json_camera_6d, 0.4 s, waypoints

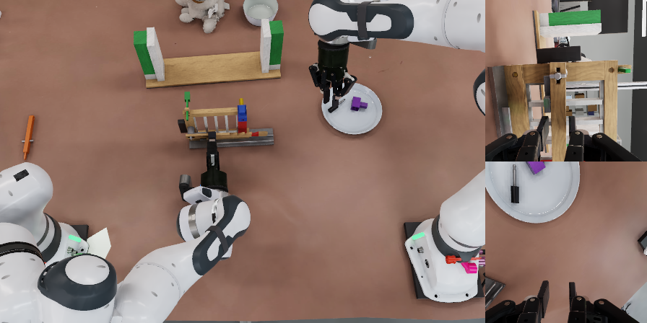R 236 -164 1205, 8 77 63, 69 41 -60, 27. L -88 -66 1298, -6 -91 42, 2 -42 -91, 27. Camera 1232, -1 -41 -91
{"right": {"position": [0.236, -0.164, 1.205], "rotation": [0.719, -0.482, 0.501, 0.691, 0.411, -0.595], "gripper": 0.027}, "left": {"position": [-0.088, -0.066, 1.298], "rotation": [-0.998, 0.048, -0.049, 0.025, -0.422, -0.906], "gripper": 0.027}}

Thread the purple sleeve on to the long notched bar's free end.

{"right": {"position": [0.257, -0.169, 1.223], "rotation": [0.498, -0.633, 0.592, 0.856, 0.249, -0.454], "gripper": 0.027}, "left": {"position": [-0.095, -0.047, 1.263], "rotation": [-0.987, 0.144, 0.074, -0.129, -0.418, -0.899], "gripper": 0.028}}
